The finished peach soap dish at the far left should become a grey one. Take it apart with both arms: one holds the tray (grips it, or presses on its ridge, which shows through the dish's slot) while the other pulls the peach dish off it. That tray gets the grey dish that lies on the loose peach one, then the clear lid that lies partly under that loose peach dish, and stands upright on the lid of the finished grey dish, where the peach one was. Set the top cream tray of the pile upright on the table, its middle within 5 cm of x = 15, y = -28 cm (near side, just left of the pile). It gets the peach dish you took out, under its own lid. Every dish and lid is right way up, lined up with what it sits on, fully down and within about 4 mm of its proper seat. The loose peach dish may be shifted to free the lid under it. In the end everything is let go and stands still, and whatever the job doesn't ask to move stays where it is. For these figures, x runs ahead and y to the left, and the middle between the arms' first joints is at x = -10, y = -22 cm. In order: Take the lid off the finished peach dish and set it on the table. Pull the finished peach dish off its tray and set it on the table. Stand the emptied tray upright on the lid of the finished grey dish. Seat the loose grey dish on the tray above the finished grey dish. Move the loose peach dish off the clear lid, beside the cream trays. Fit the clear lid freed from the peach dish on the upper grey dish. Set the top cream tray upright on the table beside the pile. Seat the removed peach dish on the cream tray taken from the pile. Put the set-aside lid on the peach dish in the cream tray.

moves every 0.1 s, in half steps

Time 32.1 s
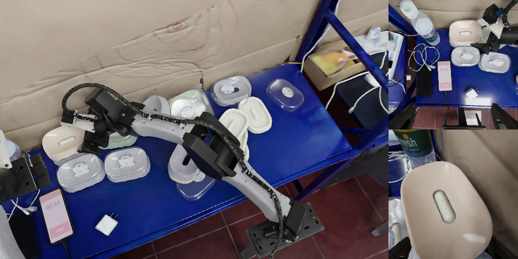C562 R415715353423564497499504600092 L410658304481589542593502537093

hold
hold
hold
hold
hold
R500500500500500500494
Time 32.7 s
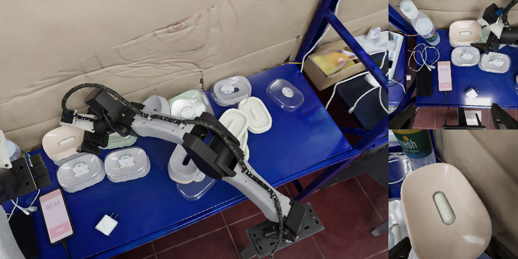C562 R415715353423563497499503600091 L410658304481589542593502537093

R500500500500500500494
R500500500500500500489
R500500500500500500489
R500500500500500500489
R500500500500500500489
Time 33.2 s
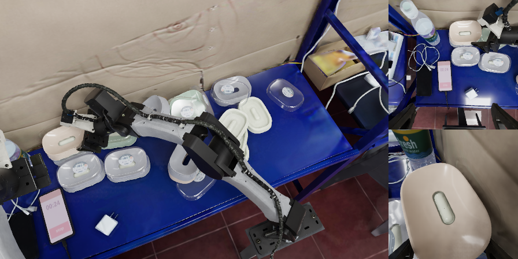C562 R414715353423563497499503600082 L410658304481589542593502537093

R502500501500500500494
R500500500500500500494
R500500500500500500494
R500500500500500500504
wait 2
R500486500501500503500
R500472500502500505500
R500448500505500508500
R499424502508500512500
R499394504513502518500
R500366506515504523500
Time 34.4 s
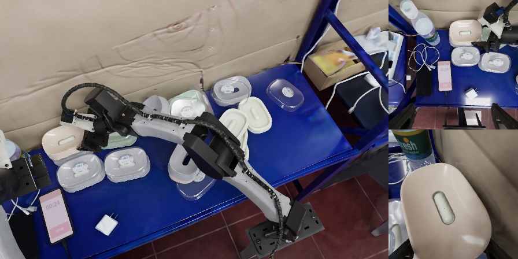C562 R415713354422563498500502600082 L410658304481589542593502537093

R498350506518504526500
R522362493519518524500
R548388476516530519500
R551418473509530514500
R547426473507532516500
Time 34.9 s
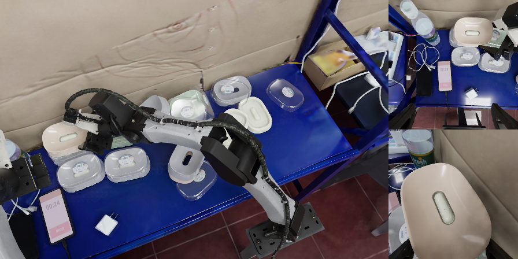C562 R421701348420559510510497599082 L410658304481589542593502537093

R549432478507534516500
R563444475504536512500
R563440469502538511500
R562436466503538514500
R566438463501538513500
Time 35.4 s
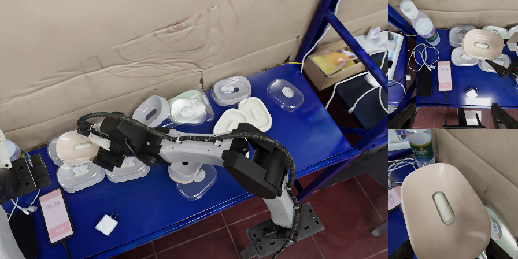C562 R433701339425561524528497596082 L410658304481589542593502537093

R569444464499538513500
R570450467500540511500
R572454468500540511500
R575460467499540508500
R578466466498538506500
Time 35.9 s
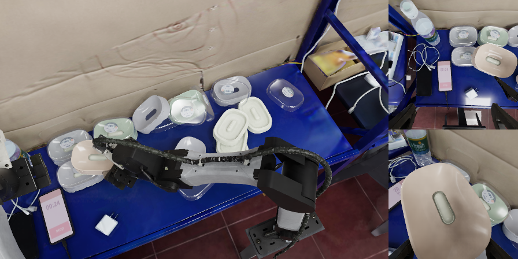C562 R446698328430562536545499589082 L410658304481589542593502537093

R582472465497538503500
R565478482497530501500
R566482478497528501500 L510512502496494499460
R569486471497528503500 L520524503493488497460
R579490455497528503500 L528534504491484495460
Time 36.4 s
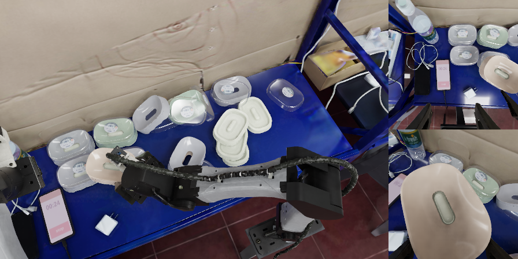C562 R456697319436564543557501582082 L413660305482590539592501539049

R578490448496522505500 L531544503487474495460
R574492451497520507500 L531546503487466495460
R572500457497518507500 L529546503488462498476
R563516458497514507500 L533552504487458495494
R554532461497510507500 L536558505486456491500
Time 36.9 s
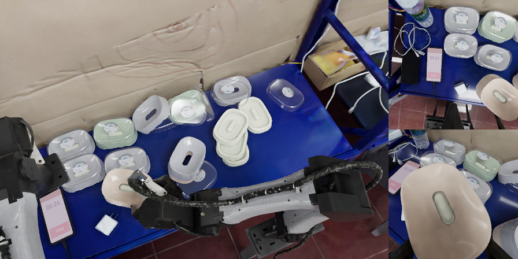C562 R467700304437565543560505580082 L422669306482594528586501551000

R544534470497508507500 L534554507488460491500
R527542487500508511500 L536562507485456488500
R510544502501510515500 L539568509483454487500
R500534511502510516500 L534560507485460490500
R499546513503508508500 L539562504485460488500
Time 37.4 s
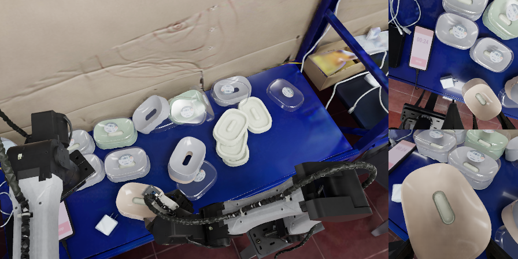C562 R473714300438566542560506579082 L432680308486598515573500568000

R502550511504508506500 L544562504486458486500
R505544510505506504500 L540556501487462489500
R506540511506506502500 L549558500486462482500
R503530510505506504500 L556560498483460476500
R500518511506506507500 L551550496484468479500
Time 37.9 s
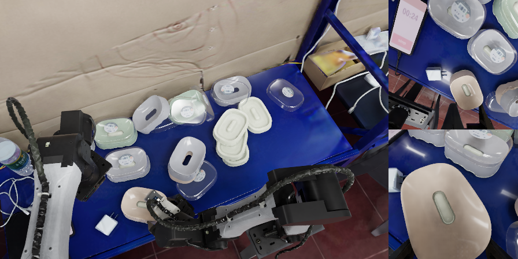C562 R474725300440568542561505579082 L442690309494600506558499582000

R502516511506506507500 L558554494484466475500
R504512512506506507500 L567556494484464470500
R505508510505506504500 L554546493486472475500
R507506509504504501500 L559550497487470472500
R509502510 L564554501488466470500
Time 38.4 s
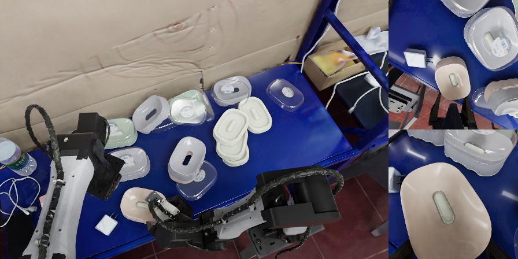C562 R473727301438566543562506579081 L451697310507600502544495590000

R512502509 L552544499490474475500
R512502509 L549554495489476479500
R512502509 L542558491489476483500
R512502509 L542564486487478484500
R510502508 L532548489489484489500
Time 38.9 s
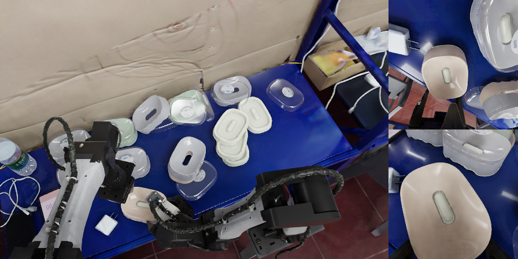C562 R473727301438565544562506578081 L461708310520598500529494596000

R509502505 L523540492490490494500
R507502505 L516538487491494496500
R505502504 L512542479488496498500
R504500501 L511540476487496499500
L510534478489496500500
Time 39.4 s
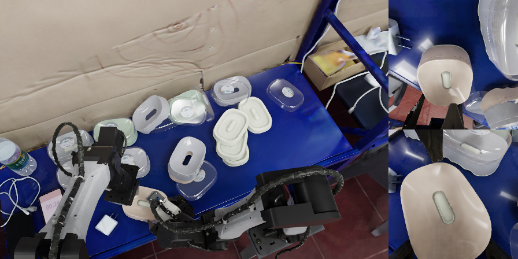C562 R474727302439565545563505578081 L463713310522598499526495597000

L510530480490498498500
L508530479489498500500
L506528479487498499500
L507530477487498499500
L507524477487498499500
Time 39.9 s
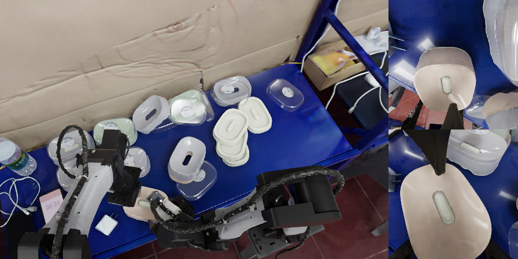C562 R474727302439565545563504578081 L464717310522598499525496597000

L505518476489500500500
L506514479489500500500
L504512478489500500500
L504512478489500500500
L502512477489500500500
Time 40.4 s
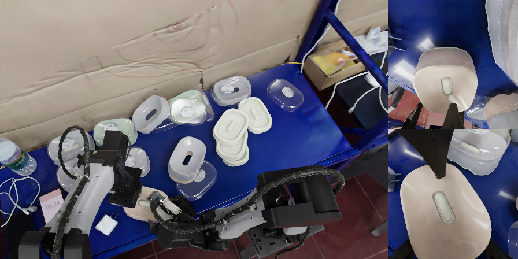C562 R474727302439565545563504578081 L465718310522598498525496597000

L502510479489500500500
L502506484492498499500
L501502487494500500500
L502500490
L500500494
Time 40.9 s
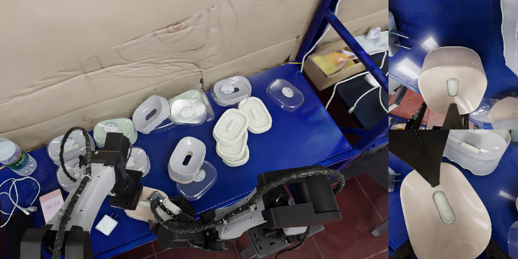C562 R474727302439566545563504578081 L465719307522597495525500597000

hold
hold
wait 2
L500506500
L502510501
L501516503
